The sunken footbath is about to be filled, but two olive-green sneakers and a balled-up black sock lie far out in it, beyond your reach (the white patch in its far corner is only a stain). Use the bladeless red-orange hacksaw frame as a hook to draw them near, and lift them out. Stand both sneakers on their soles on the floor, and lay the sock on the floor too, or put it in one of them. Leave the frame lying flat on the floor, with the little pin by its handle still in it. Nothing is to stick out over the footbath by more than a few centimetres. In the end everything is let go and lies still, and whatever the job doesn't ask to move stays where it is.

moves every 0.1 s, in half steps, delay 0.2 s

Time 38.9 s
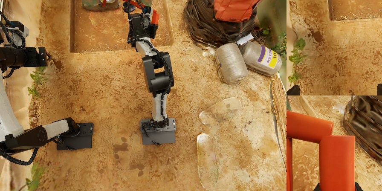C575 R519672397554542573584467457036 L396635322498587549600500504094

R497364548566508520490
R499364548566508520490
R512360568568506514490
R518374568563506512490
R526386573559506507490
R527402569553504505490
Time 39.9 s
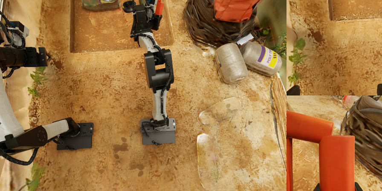C575 R525665408557531576582471451036 L396635322498587549600500504094

R503396546552496508490
R503398546552498508490
R505402545550498508490
R507404545550498506490
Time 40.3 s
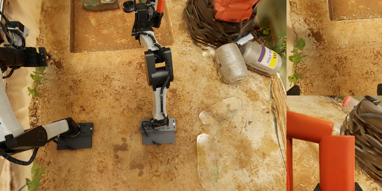C575 R526663411557528577582471450036 L396635322498587549600500504094

R504406537548498507490
R502408532548498507490
R498406529549496509490
R496406527549496511490
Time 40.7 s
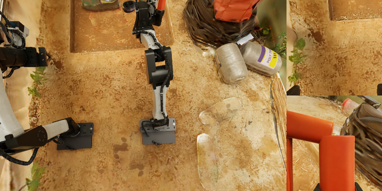C575 R527663413557527577581470450036 L396635322498587549600500504094

R495408526547498512490
R497408525547498512490
R497408525547498510490
R497408525547498510490
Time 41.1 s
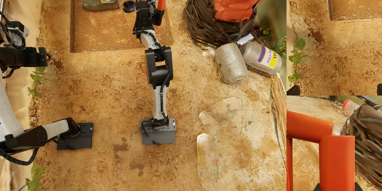C575 R527663414557527578582470451036 L396635322498587549600500504094

R497408525547498510490
R497408525547498512490
R497408525547498512490
R498412522545498510490
R498416522545498510490
R499420520542498509490
R499418520542500509490
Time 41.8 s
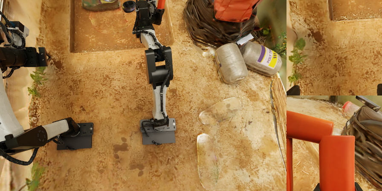C575 R527661414556525579582471450036 L396635322498587549600500504094

R499420520542500509490
R499420520542500509490
R499420520542500509490
R499420520542500509490
R499420520542500509490
R498424518540500510490
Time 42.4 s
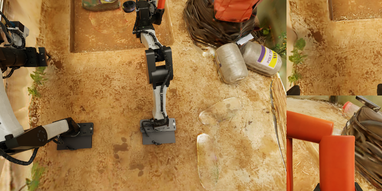C575 R527660415556524579582472450036 L396635322498587549600500504094

R499432515538500509490
R498444511531498507490
R497452510528498506490
R497456508526498507490
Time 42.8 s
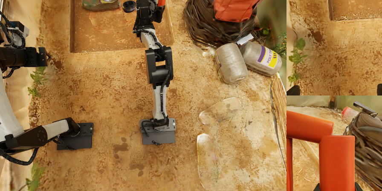C575 R527657416556520580582476448036 L396635322498587549600500504094

R497456508526498507490
R497458508524498506490
R497458508524498506490
R497458508524498506490
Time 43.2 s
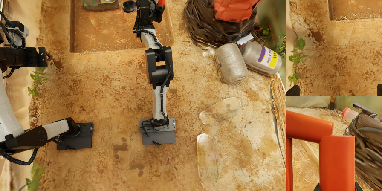C575 R527657416556520580582476448036 L396635322498587549600500504094

R492484507520498503490
R490510508518498497490
R486538508512498493490
R484566504505498490490
R483584500499500486490
R482586498496500484490
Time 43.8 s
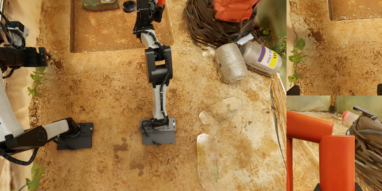C575 R527660417556517581582476448036 L396635322498587549600500504094

R483552496502500489490
R481536495505500492490
R481522495510502492490
R481516496513502495490
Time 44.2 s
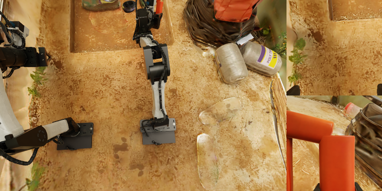C575 R526675418556520580581465452036 L396635322498587549600500504094

R483524496510502494490
R485524495509502495490
R488520496509502495490
R489508494512502498490
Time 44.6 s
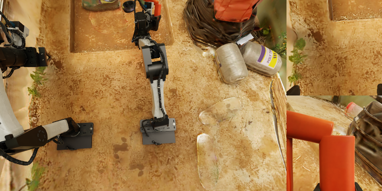C575 R524680418557520580580462453036 L396635322498587549600500504094

R489502494512502498490
R487506494509502496490
R487512494509502496490
R487516494507502497490
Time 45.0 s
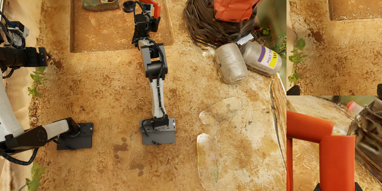C575 R524682419557518580579462452036 L396635322498587549600500504094

R487516494507502495490
R487514494505502496490
R486512492505502496490
R486508492
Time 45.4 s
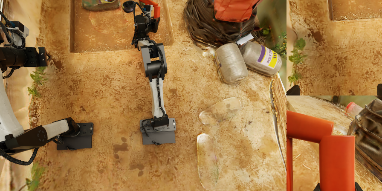C575 R524683419557517580579462452036 L396635322498587549600500504094

R486508492
R486508492
R486508492
R486508492
R488506492
R492506495
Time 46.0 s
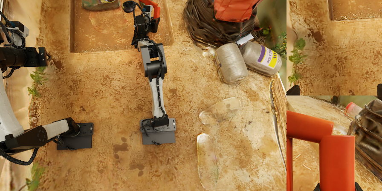C575 R524683419558516580578462451036 L396635322498587549600500504094

R496506495
R499506496
R499508496
R499508496
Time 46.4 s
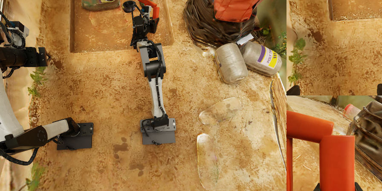C575 R523683419559514580578462450036 L396635322498587549600500504094

R499508496
R499508496
R499508496
R499508496
R499508496
R499506498
R500504500
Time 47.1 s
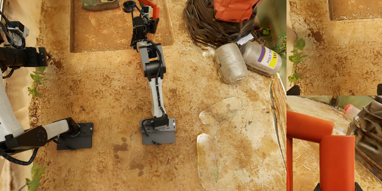C575 R523683418559514580577462449036 L396635322498587549600500504094

R500504500
R500504500
R500504500
R500504500
R500504500
R507516484
R516528470
R519534456
R522524451495498498490
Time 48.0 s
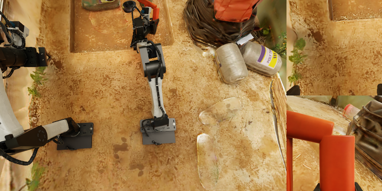C575 R523687415559514580578465449036 L396635322498587549600500504094

R514508437493498494490
R503492424490498491490
R499478436489500489490
R489472433489500487490
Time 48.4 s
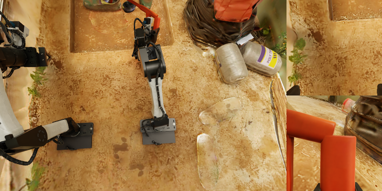C575 R525693406558514580579468448035 L396635322498587549600500504094

R482472427489498489490
R486474437489498489490
R482474436490496491490
R478478431490496491490
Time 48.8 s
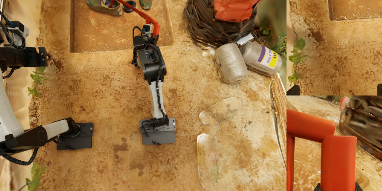C575 R523693394559514579578467447035 L396635322498587549600500504094

R481478445490496491490
R476480445490494491490
R475482441490492491490
R469484426489488494490
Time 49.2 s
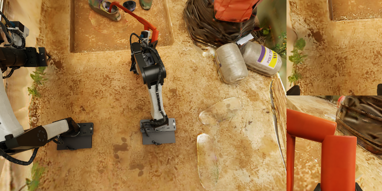C575 R521692385560514579578466447035 L396635322498587549600500504094

R463484422489486494490
R458486424489484494490
R454490426489482494490
R450492427489480494490
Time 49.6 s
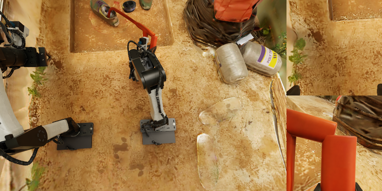C575 R518691371559514579578466448036 L396635322498587549600500504094

R448496428489480494490
R446498429489478494490
R446500429487478494490
R458500452487480494490
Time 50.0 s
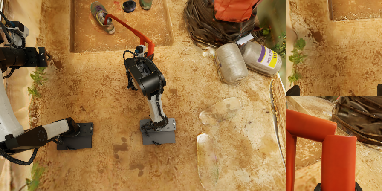C575 R513690360557513581579465450036 L396635322498587549600500504094

R457502457487480494490
R462506459487482494490
R465508454485482495490
R471508469485484495490
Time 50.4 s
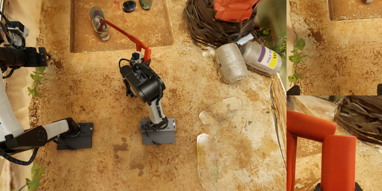C575 R509689352554513583581465453036 L396635322498587549600500504094

R473508474485484495490
R475510475485486495490
R475510473487484494490
R475510473487484494490
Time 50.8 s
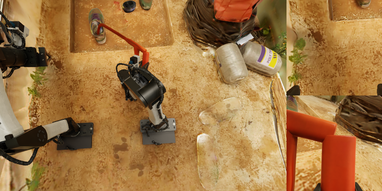C575 R507689347553513584582465454036 L396635322498587549600500504094

R476512477487486494490
R477510479485486495490
R477510479485484495490
R478510481485484495490
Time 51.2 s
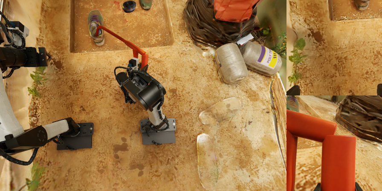C575 R505689344552513584582465455036 L396635322498587549600500504094

R481512484485486495490
R481512490487486494490
R483512494487486494490
R483510494487486494490
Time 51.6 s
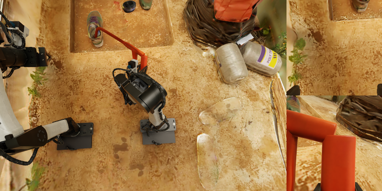C575 R505689342551514585582465456036 L396635322498587549600500504094

R483510496487486494490
R483510496487486494490
R483510496487486494490
R483510496487486494490
R483510496487486494490
R485510495487486494490
R486512497487488494490
R487514501487488494490
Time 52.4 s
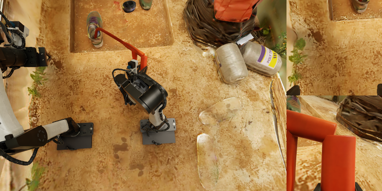C575 R504688341550514585583465457036 L396635322498587549600500504094

R487516501490490495490
R487516501490490495490
R488516502490490495490
R496504527490490495490
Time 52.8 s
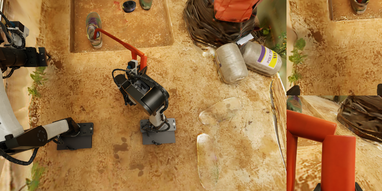C575 R504688341550514585583465457036 L396635322498587549600500504094

R504490554489490494490
R503488557490490495490
R505470567493492494490
R511454571496496495490
R517430554503498503490
